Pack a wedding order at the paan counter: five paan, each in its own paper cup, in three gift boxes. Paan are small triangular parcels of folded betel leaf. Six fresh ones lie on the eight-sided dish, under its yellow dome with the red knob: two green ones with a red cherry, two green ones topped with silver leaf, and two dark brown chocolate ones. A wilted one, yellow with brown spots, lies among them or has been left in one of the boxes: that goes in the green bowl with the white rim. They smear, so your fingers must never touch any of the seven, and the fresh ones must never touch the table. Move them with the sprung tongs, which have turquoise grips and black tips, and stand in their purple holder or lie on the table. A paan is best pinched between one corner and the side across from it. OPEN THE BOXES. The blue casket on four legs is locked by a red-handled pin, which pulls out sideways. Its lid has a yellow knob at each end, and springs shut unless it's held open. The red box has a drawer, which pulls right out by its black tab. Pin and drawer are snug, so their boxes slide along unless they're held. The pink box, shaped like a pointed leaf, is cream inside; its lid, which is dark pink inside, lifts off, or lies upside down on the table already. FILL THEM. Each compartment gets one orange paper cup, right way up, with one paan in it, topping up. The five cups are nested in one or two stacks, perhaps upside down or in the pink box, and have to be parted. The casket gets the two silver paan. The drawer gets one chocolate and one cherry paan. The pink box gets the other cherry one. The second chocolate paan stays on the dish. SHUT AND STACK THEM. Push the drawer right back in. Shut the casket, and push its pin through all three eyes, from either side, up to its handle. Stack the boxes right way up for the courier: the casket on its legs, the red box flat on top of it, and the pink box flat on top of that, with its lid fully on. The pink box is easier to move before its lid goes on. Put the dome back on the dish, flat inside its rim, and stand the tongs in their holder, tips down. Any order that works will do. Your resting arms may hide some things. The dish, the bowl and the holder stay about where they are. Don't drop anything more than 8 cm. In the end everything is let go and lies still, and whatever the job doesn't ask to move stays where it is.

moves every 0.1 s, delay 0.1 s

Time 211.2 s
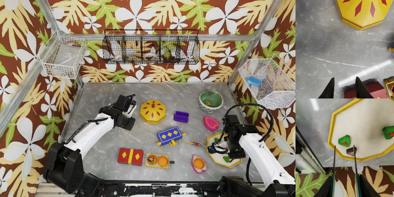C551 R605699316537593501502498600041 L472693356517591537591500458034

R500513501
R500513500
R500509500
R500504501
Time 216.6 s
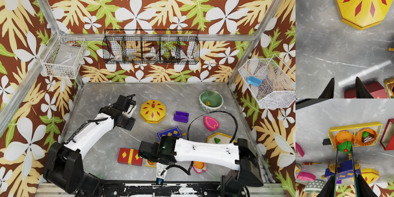C551 R518695313508593535403500523035 L472693356517591537591500458034

hold
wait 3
R500502500
R499505500500501501500
R500508500
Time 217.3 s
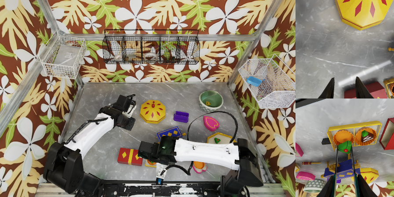C551 R517695313508593536403499523035 L472693356517591537591500458034

R501510500
R504513499
R505514499
R506514499
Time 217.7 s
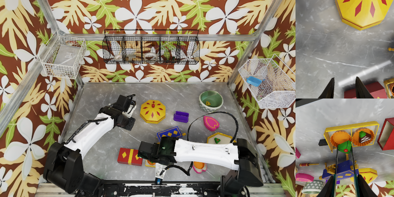C551 R516696313506593536403497523035 L472693356517591537591500458034

R507514499
R506512499
R506509499
R505506499
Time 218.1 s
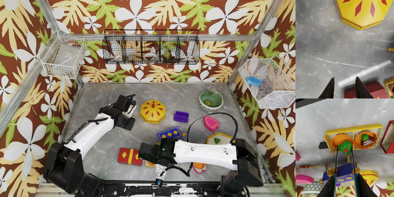C551 R517699313506593536403498523035 L472693356517591537591500458034

R506506499
R506505499
R506505499
R505504499499501498514
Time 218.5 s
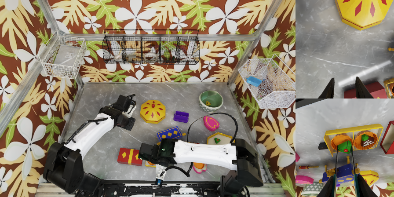C551 R517699313506593536403498523035 L472693356517591537591500458034

R503502500
R502501500500501499496
R502501499500500499492
R502501499500500499492
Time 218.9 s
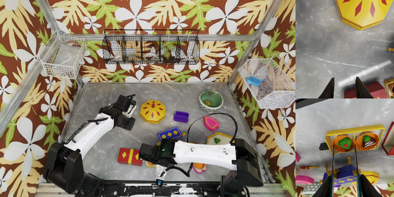C551 R517700313507593536403498523042 L472693356517591537591500458034

R502501500
hold
hold
hold
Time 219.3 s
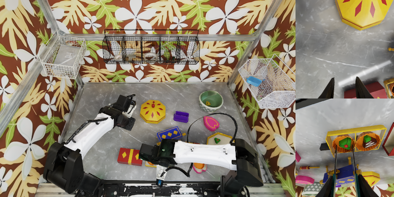C551 R518700313507593536403499523037 L472693356517591537591500458034

R501491500500500501500
R501481500
R501479500
R499477500500500502500
R500476500500501502500
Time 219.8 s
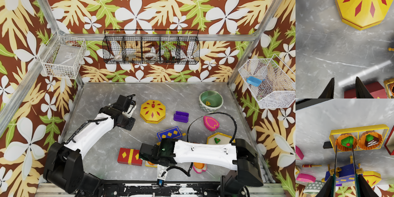C551 R519698313509593535403501523037 L472693356517591537591500458034

R501474499
R515474505501511501500
R530475510501521501500
R549476517501532501504
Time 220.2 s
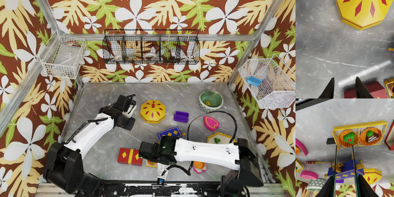C551 R521694313513593534404503527037 L472693356517591537591500458034

R559475522502540502500
R567479523503544502500
R572486521502546501500
R574492520501546500500
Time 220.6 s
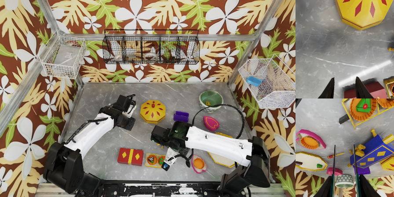C551 R539688321525593529423501563041 L472693356517591537591500458034

R572494520501546500500
R570496520502546501500
R568498520502545501500
R567500521502545501500
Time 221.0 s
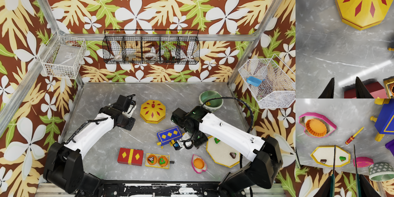C551 R564688330538592513465501594041 L472693356517591537591500458034

R566502522502545502500
R564509523502544502500
R561514526502543502500
R544517525504533502500
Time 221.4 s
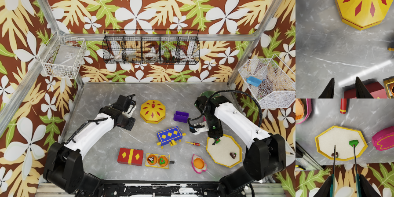C551 R589690337541591492516501599041 L472693356517591537591500458034

R528518523506523502500
R510516515505511502500
R500515509504504502500
R497511504502502502500
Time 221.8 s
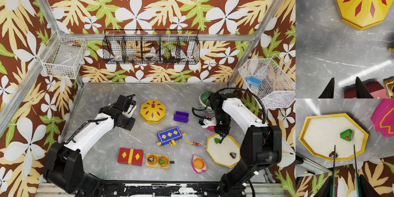C551 R599696341539591484540499592041 L472693356517591537591500458034

R497508502
R497504504
R497503503
R497502503
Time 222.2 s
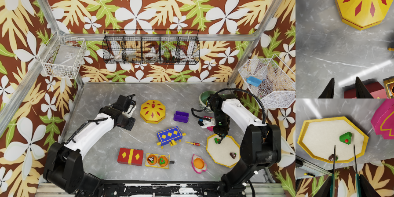C551 R599698341539591484541499591041 L472693356517591537591500458034

R497502502
R498502502
R498501502
hold
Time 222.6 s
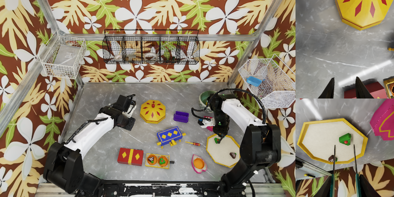C551 R599698342538591484541499591041 L472693356517591537591500458034

hold
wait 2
R500503502
R500507503502500500500
R501511503
